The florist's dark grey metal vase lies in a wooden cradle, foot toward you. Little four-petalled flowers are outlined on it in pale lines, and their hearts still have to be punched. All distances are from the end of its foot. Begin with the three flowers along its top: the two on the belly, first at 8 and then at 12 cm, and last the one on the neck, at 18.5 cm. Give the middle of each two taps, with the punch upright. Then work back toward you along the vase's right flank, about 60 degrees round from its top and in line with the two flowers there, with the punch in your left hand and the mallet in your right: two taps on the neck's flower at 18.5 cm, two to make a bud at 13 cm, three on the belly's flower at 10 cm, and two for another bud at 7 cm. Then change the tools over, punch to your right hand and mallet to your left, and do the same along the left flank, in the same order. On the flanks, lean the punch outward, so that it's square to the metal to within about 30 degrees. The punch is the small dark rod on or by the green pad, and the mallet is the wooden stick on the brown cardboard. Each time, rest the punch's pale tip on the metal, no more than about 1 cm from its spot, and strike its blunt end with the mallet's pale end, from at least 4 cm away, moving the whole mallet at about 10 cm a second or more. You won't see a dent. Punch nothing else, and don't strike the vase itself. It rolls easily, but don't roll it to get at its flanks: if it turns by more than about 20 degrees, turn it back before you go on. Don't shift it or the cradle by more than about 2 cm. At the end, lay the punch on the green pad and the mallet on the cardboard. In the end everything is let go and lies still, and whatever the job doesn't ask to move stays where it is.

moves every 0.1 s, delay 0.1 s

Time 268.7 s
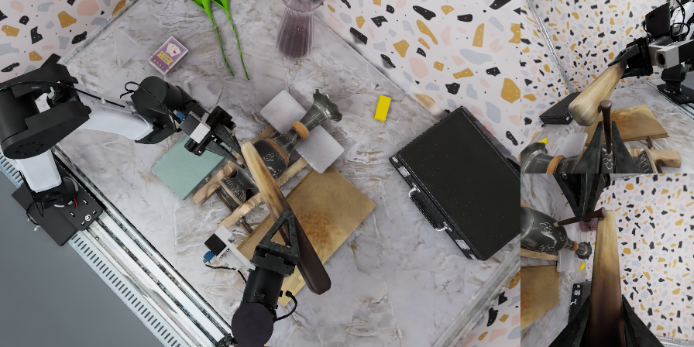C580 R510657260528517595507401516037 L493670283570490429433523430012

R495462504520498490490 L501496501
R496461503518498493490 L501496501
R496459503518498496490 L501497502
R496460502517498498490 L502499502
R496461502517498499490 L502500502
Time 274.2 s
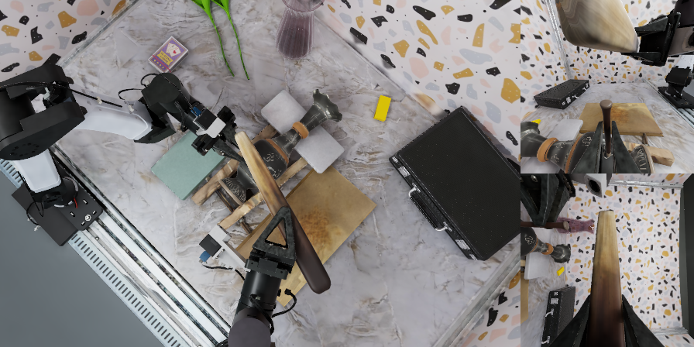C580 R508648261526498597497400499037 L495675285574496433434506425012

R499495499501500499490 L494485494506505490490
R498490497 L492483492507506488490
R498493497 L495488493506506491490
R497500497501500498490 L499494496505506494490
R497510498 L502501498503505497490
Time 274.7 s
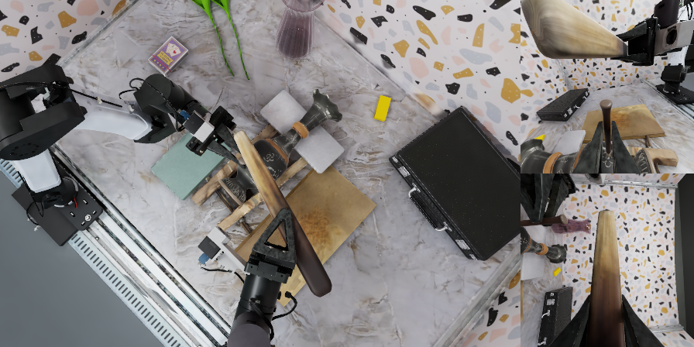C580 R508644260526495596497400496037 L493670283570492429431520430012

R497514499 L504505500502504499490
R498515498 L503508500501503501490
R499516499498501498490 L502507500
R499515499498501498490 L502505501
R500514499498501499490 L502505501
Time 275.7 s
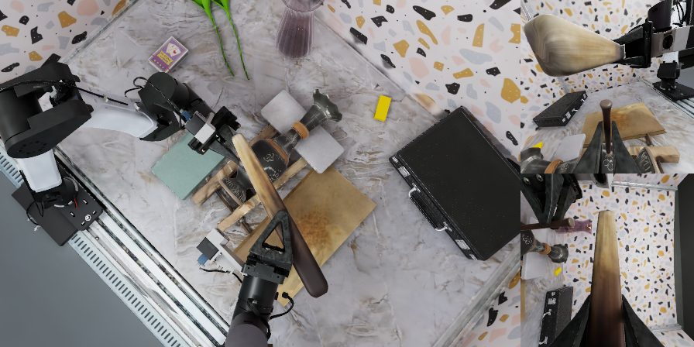C580 R507648259526495596495400496037 L494671283566493425428523434012

R501498500
hold
hold
hold
hold
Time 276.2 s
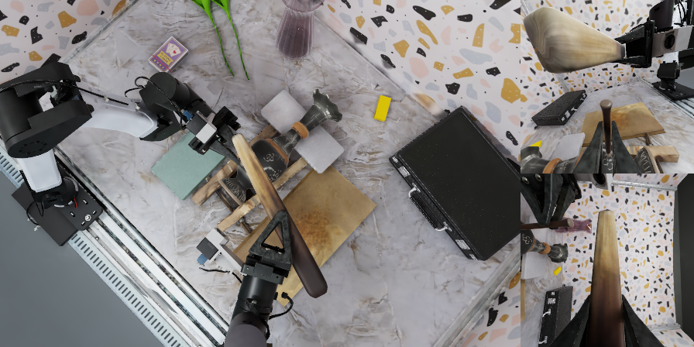C580 R507647259527494596495400496037 L494671283566493426428522434012

L501502502499499502490
L503504503498498504490
L504507503497497505490
L504505503497497504490
L504505504497497504490
L505506505497496505490
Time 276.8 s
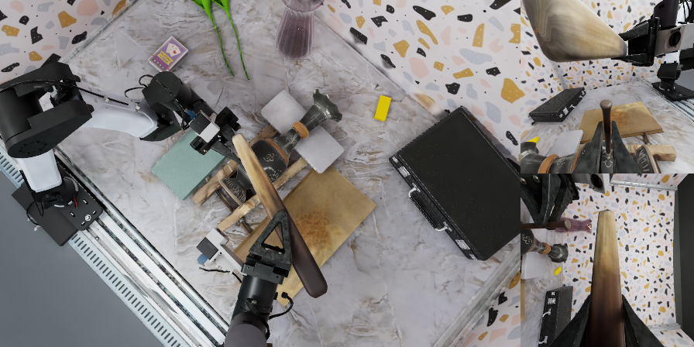C580 R507647259527494596495400496037 L495673283567495426428518433012

L505508505496496506490
L505508505497496506490
L505508505497496505490
L505508505497496506490
L505508506497496506490
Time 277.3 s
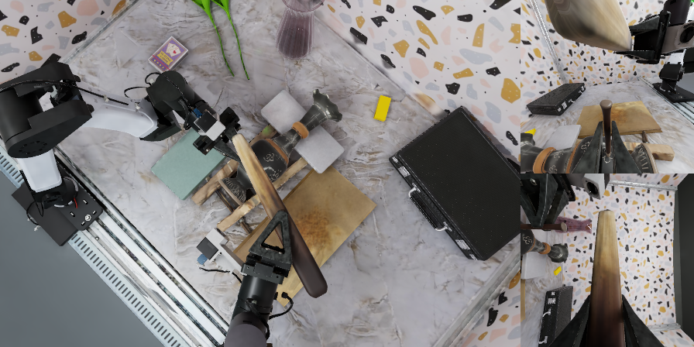C580 R507648259527494596495400496037 L496676284569496428428511431012

L505510506497495506490
L500500500500500500490
L500500500
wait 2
R501516501496500501490 L501502501499499501490
R503531501493500503490 L502504502499499503490
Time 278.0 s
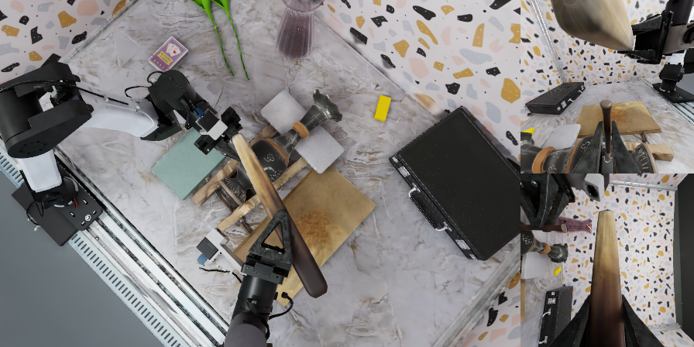C580 R507648259527495596495400496037 L496676284569497428428510431012

R503534500493500503490 L502504502499498503490
R503539501492500504490 L502504502499498503490
R503537502493500505490 L501504502499498502490
R502526502496500504490 L501504502499498502490
R500503498500500502490 L501505503499498502490
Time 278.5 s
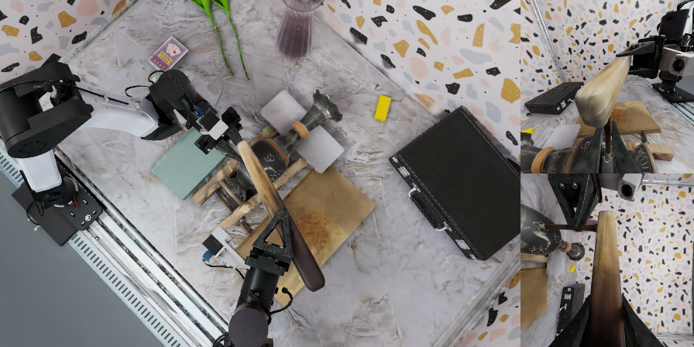C580 R508660261527505596498400505037 L496676284569497427428509431012

R499486495502500499490 L501505502499498503490
R499477494504500498490 L501505502498498503490
R498464494507500496490 L501505502498498503490
R498454496510500495490 L501505502498498503490
R498458498509500496490 L501505502498498503490
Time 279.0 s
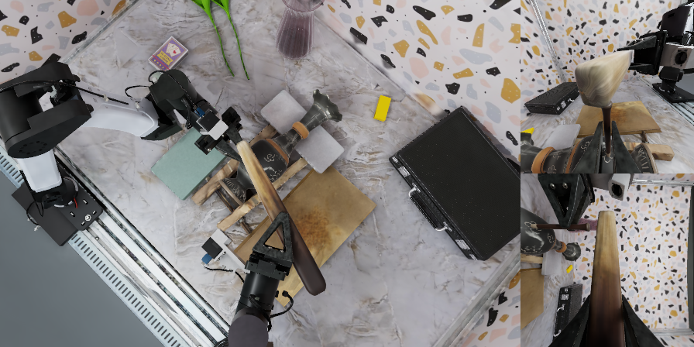C580 R508655259527501596497400502037 L496676284569497427428510431012

R498470499506499497490 L501505501498498503490
R498484500503499498490 L501505501498498503490
R499507501497500500490 L501505502498498503490
R501522502494500502490 L501505502498498503490
R502532503492500503490 L501505502498498503490
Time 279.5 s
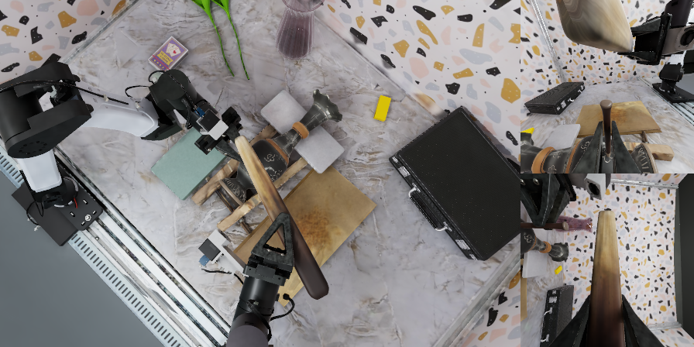C580 R508649259527495596495400496037 L496676284569497427428509431012

R502544504490500504490 L501505501498498503490
R502548503490500505490 L501505502498498503490
R501532502494500504490 L501505502498498503490
R500503499500500501490 L501505502499498503490
R499486495502500498490 L501504501499498503490
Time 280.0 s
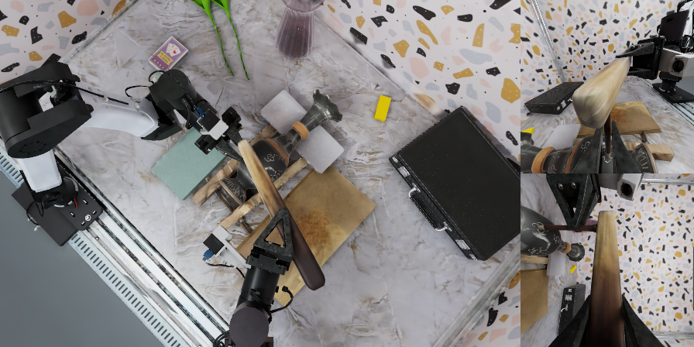C580 R508660261527504596499400505037 L496676284569497427428509431012

R498477494504500497490 L501504501499498502490
R498463494507500496490 L498498499501500498490
R498454496510500496490 L495491496503503493490
R500457500507501497490 L492484494506505488490
R502465503504502499490 L489478491508507483490
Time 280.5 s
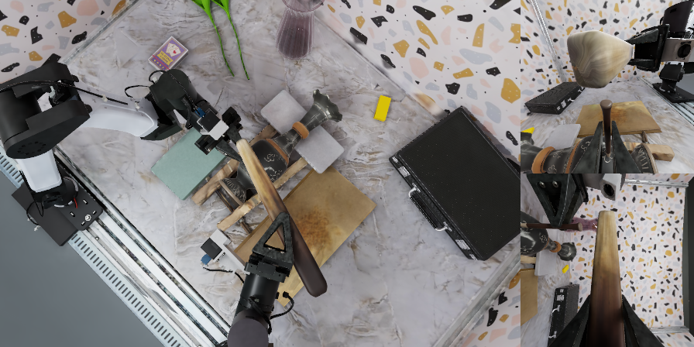C580 R508652259527498596496400499037 L496675284569497428428510431012

R507477509499505501490 L496477496506504485490
R512485512496507502490 L505479501503500489490
R514492513495508503490 L511482506500497493490
R514497511495508504490 L514483509499496495490
R512500508496507504490 L514486510498495497490
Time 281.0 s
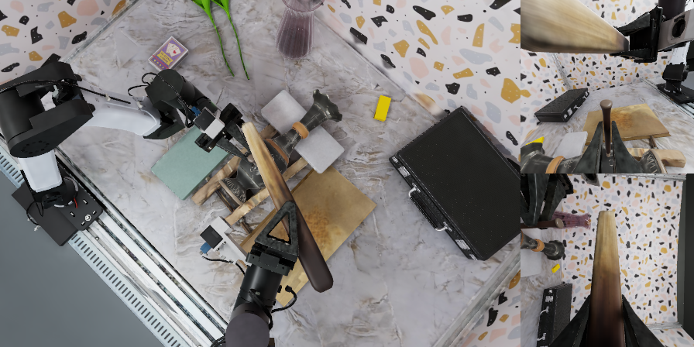C580 R510644263532498595496400499037 L498671285570493428430519431012

R509498505498506503490 L510489507498497497490
R508497504499505502490 L508493506498498499490
R507496503500504502490 L507496504498498500490
R506495503501503502490 L507496504498498501490
R506495503501503502490 L507495505498498500490
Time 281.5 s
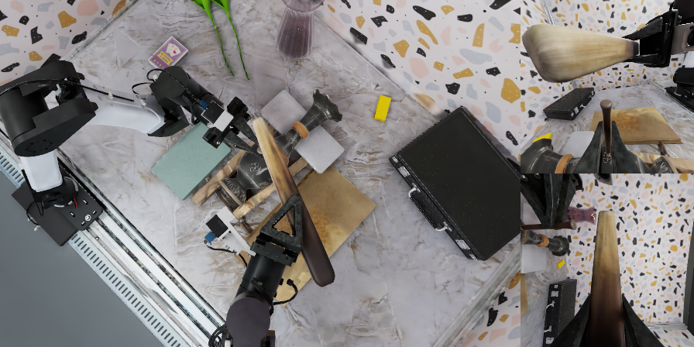C580 R512646265536503593498400504037 L502670288574492433435515426012

R506495503501504502490 L508494505498498500490
R507494503502504502490 L507494504498498499490
R506492502502503502490 L505494502
R504491501503502502490 L503494500
R504489501503502501490 L501493498500502497490
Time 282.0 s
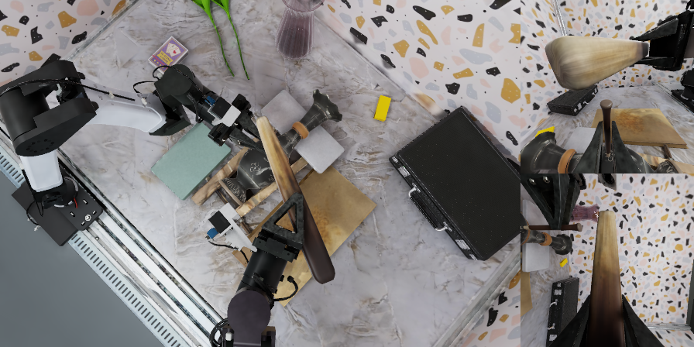C580 R513648266538505592499400506037 L504671291577493437438511422012

R503489501503502501490 L500491497501502497490
R503489501503502501490 L500491497501503497490
R503489500503502501490 L500491497501503496490
R503491500503502501490 L499491497501503496490
R502495500 L498494496501502497490
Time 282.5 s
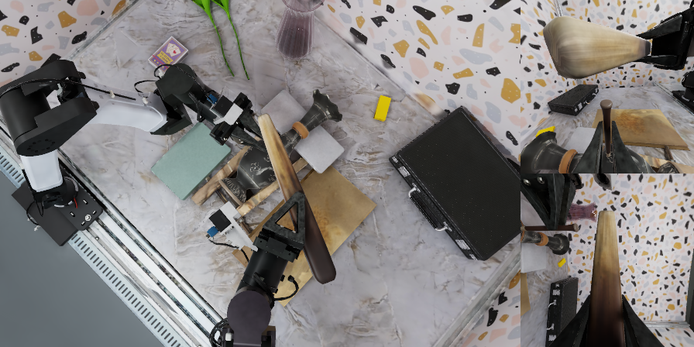C580 R514646266539504592500400504037 L505671291578492437438510422012

R501498500 L498496496501502498490
L498497497
L499498498
hold
hold
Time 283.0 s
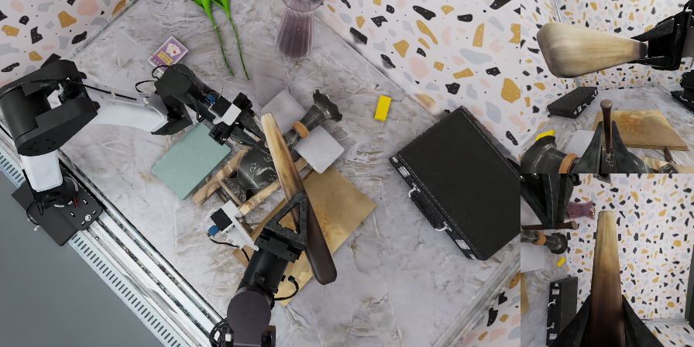C580 R515646266540503591501400504037 L505669290576491436437512423012

hold
hold
hold
hold
hold
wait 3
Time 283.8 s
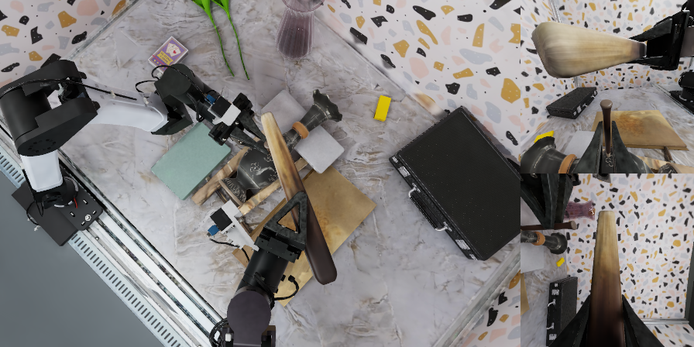C580 R515645266540503591501400503037 L505669290576491435436512424012

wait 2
L500503501499500502490
L501506501498499504490
L501507501498499504490
L502508502498499505490
L502510503497498506490
L502509503498498505490
L503509503498498505490
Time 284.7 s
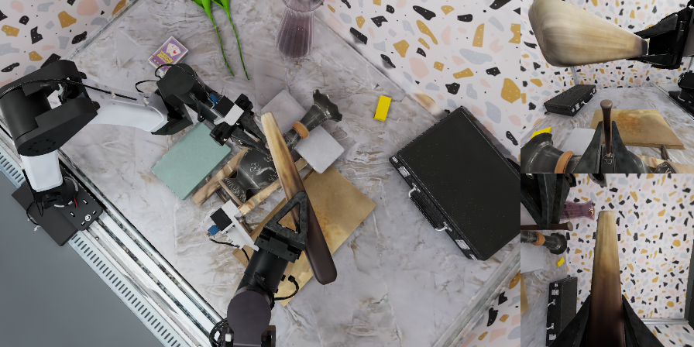C580 R515645266540503592501400503037 L505671290576493436436508424012

L503510504497497506490
L503509504498497505490
L503510504498497505490
L502510503498498505490
L502511503498498506490
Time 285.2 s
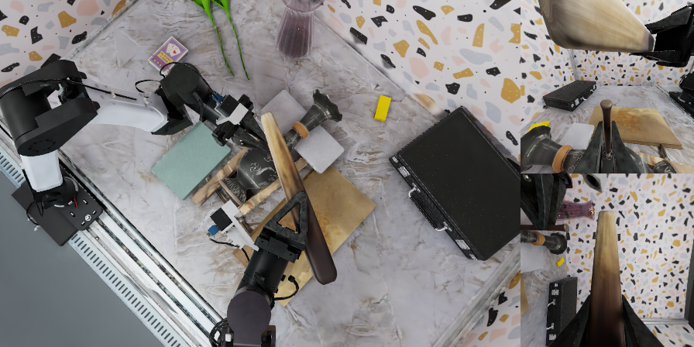C580 R515645266540503592501400503037 L506674291578495437437502422012

L502512503498497506490
L502514504497497507490
L500500500500500500490
hold
hold
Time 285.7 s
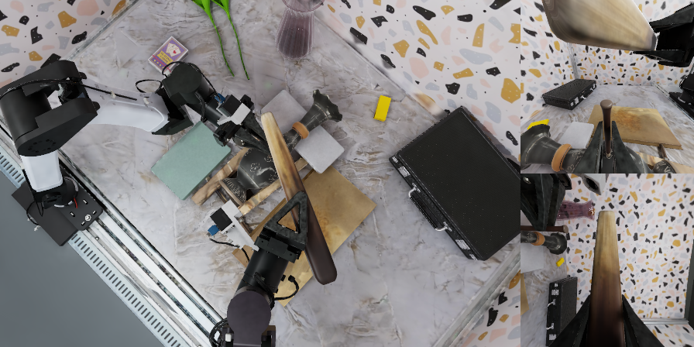C580 R515645266540503591501400503037 L506674291578496437437501422012

hold
R502515499497499501490 L500502501500499501490
R503530498494499502490 L501504501499499502490
R503532498493499503490 L501505501
R501545498491500504490 L501504501
R500553499489499504490 L501504501
R499548498490499504490 L501504501
R499519496496499502490 L501505501
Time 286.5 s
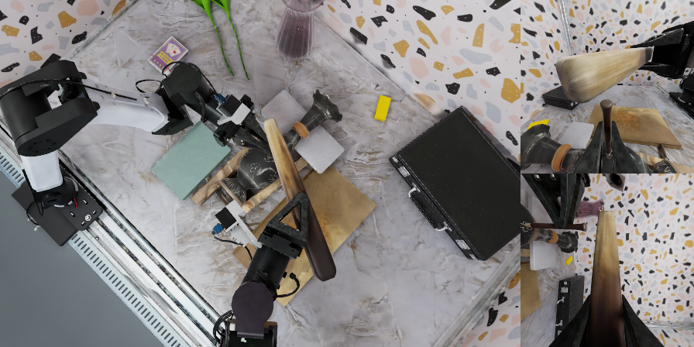C580 R516655267540510591503401510037 L506674291578496437437501422012

R499487495503500499490 L501505501499499503490
R500478494504500498490 L501505502499499503490
R500464494506500497490 L501505502499499503490
R500456495508500496490 L500505502
R500465496505500496490 L500505502
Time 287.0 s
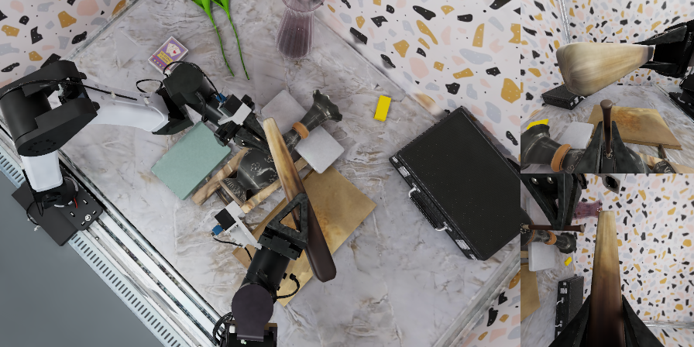C580 R516650266540506591503400505037 L506674291578496437437500422012

R500483496501500497490 L500505501
R500500497498500498490 L500505502
R500523498493500500490 L500504502
R500538498490500502490 L500504501
R500548498488500502490 L499504500
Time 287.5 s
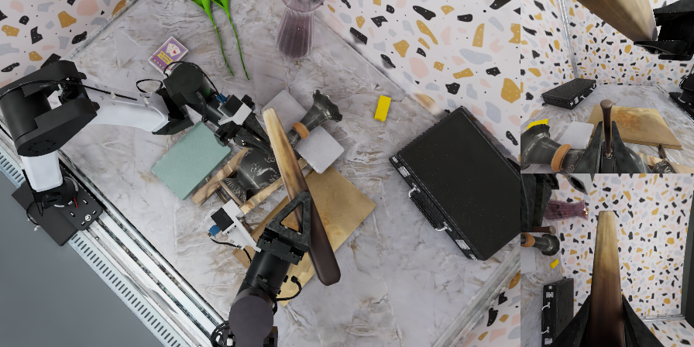C580 R515642266540499592501400499037 L506674291578496437437500422012

R500561499486500504490 L499504500
R500564499486500504490 L499504501
R500549498490500504490 L499504500
R500514496498499502490 L499504500
R499486495503499499490 L499504500
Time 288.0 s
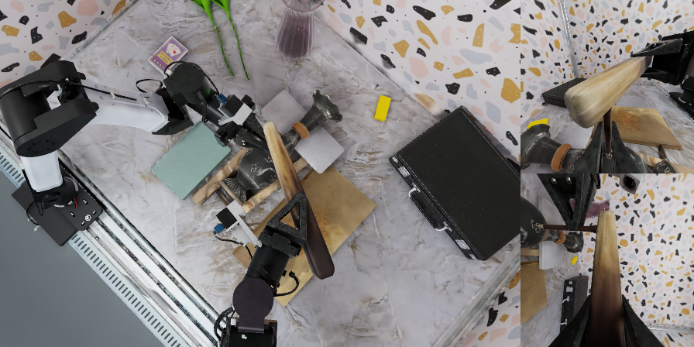C580 R516658267540512591504401511037 L507674291578497438438500422012

R499477494504500498490 L499504499
R500464494506500497490 L497497497501501497490
R500457496507500496490 L496490496503503493490
R504469503504502497490 L496483496505503488490
R508485509500505499490 L496476497507503483490
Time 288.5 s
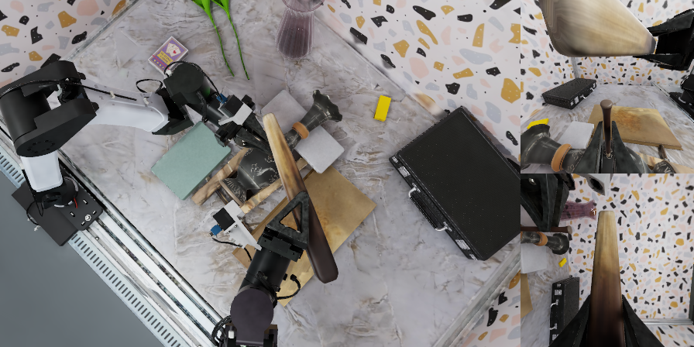C580 R515645267540502592502400502037 L507674291578497438438500422012

R512504516495508500490 L505479505506500484490
R515518520493510501490 L513484513504496486490
R511519513493508501490 L512485513503496489490
R510515508496508501490 L513485515502495490490
R510507506499507501490 L512485516502495490490
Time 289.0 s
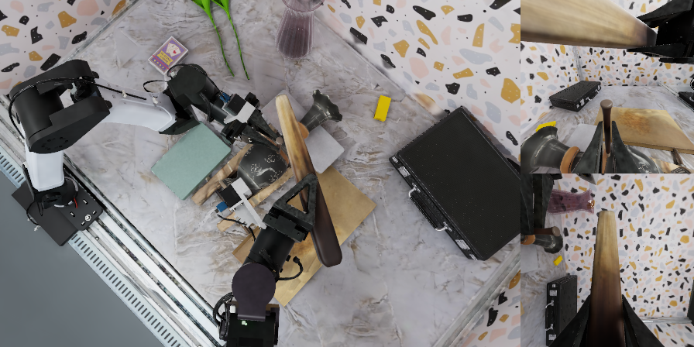C580 R519646273547505588502400505037 L510675294580494441441505420012

R509505508500507501490 L514486517502494491490
R506504505500505501490 L509486513502496492490
R505505503500504501490 L507486510502497492490
R503503502501503501490 L506487509502498493490
R503504503501503501490 L506490509502498494490
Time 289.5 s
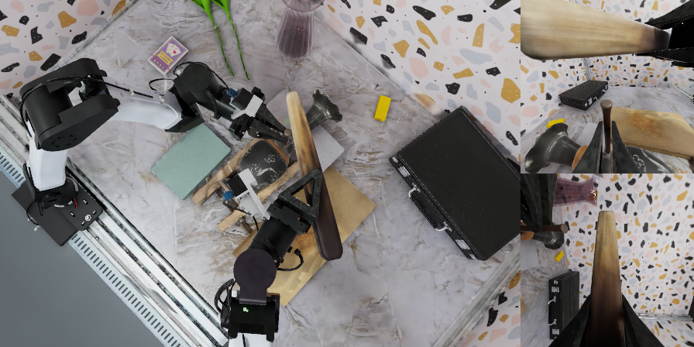C580 R522648276552507585502400506037 L514676298584493446447505416012

R503505502501503501490 L505491509501498495490
R502505502501503501490 L505490509501498495490
R502504502 L506490508502498494490
R502504502 L506489508502499494490
R501502501 L504488506502500494490
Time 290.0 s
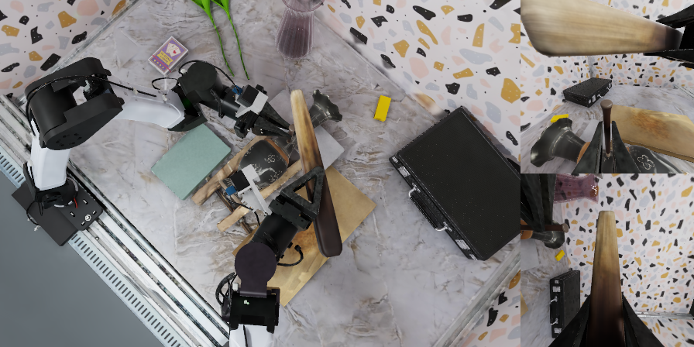C580 R523650277554507584503400506037 L516678301587494450450502413012

R500501500 L502486504503500493490
L500484503503501493490
L500484502503501492490
L500484501503502492490
L500483501503502492490
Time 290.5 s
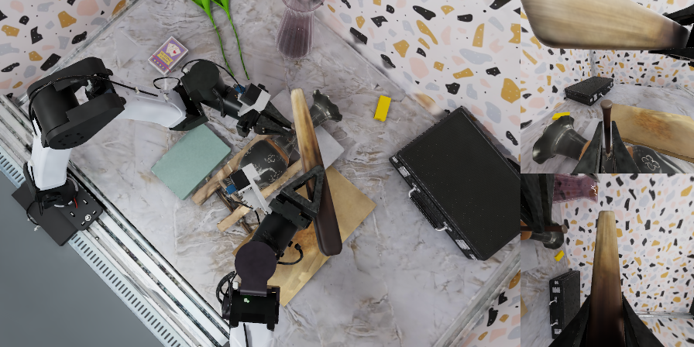C580 R523650278554506584503400506037 L517679302587495452451501413012

L499484501503502492490
R500502500 L499486499503501493490
R499502500 L498489498502502494490
R499502500 L499493497502502496490
L499496497
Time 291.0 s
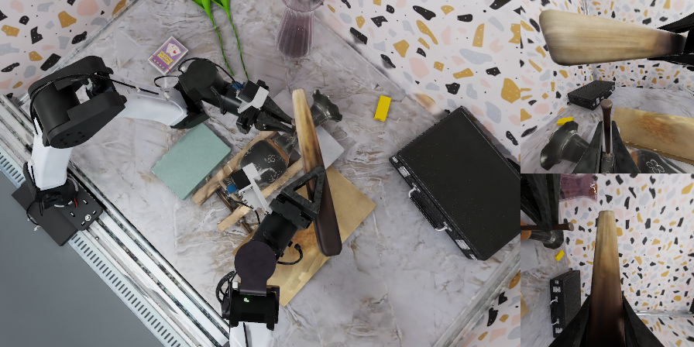C580 R523650277555506584504400505037 L517676303587491451452506413012

L499498499
hold
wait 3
L501504501499499503490
L501507501498499504490
L501507501498499504490
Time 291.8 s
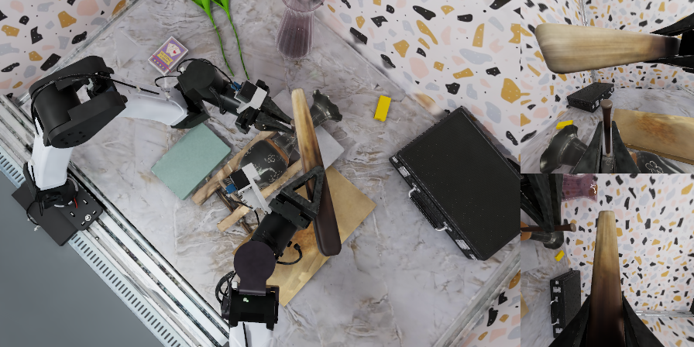C580 R523650278555506584504400505037 L517675302586490450451507413012

L502509501497499505490
L502511502497499506490
L502511502497499506490
L502512502497498507490
L502513503497498507490
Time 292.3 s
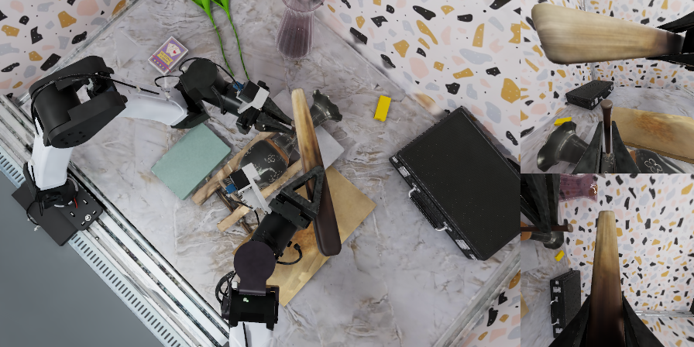C580 R523650278555506584504400505037 L517677302586492450450504413012

L502512503497498506490
L502512503497497506490
L502512504497497506490
L502514504497497507490
L502515503497497508490
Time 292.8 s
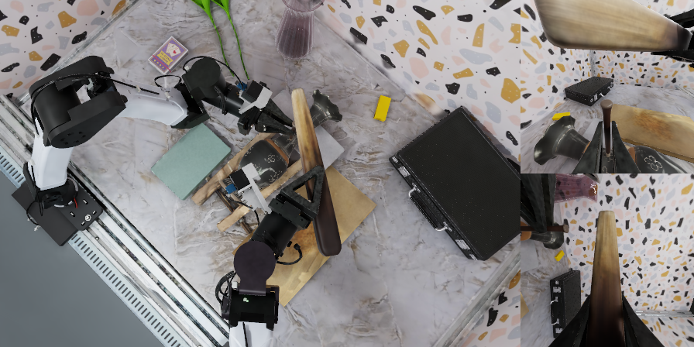C580 R523650278555506584504400505037 L518679303587495451451499413012

L502515503497497508490
L500500500500500500490
hold
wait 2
R501516499497501501490 L501502501500499501490
R501531497494501502490 L501504502499499502490
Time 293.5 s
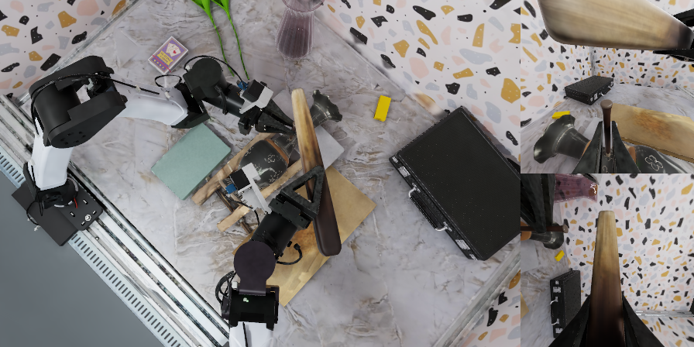C580 R523651278555506584504400505037 L518679303587495451451499413012

R501532497494501503490 L501505501
R500537498493500503490 L501505501
R500536499494500504490 L501504501
R500528500496500503490 L501504501
R500503500499500501490 L501505501
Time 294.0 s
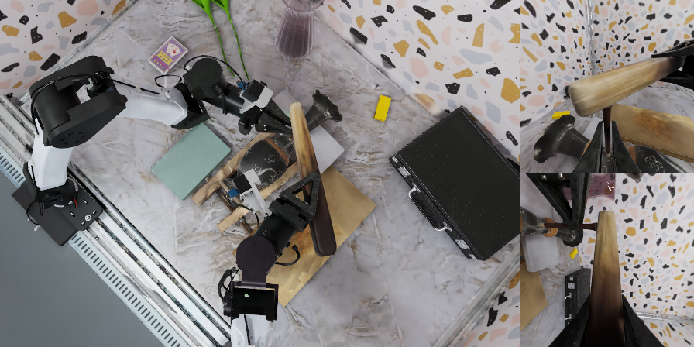C580 R523663277555513583507401512037 L518680303587495451451498413012

R500486499500500499490 L501505501
R500477498501500498490 L501505501
R500462499504500496490 L500505500
R501448500507500495490 L500505500
R501450501507500495490 L500505500
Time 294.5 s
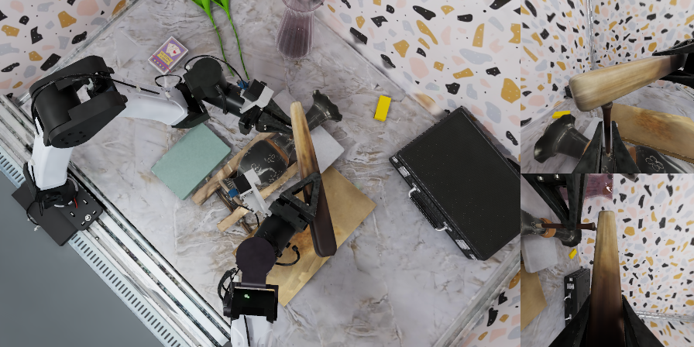C580 R523660277555512583506401510037 L518680303587495452451498413012

R501462500505500497490 L500505500
R501478499 L500505500
R501504499497500500490 L500505500
R500520498494500501490 L500504500
R500528498493500502490 L500504500
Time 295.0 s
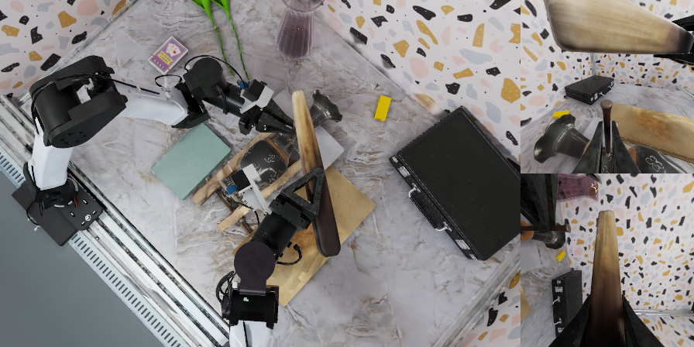C580 R523652277555506583504400505037 L518680303587495452451498413012

R500542499491500503490 L500504500
R500547500491500504490 L500504500
R500535500494500503490 L500504500
R500502499500500501490 L500504500
R500485499500500498490 L500504500
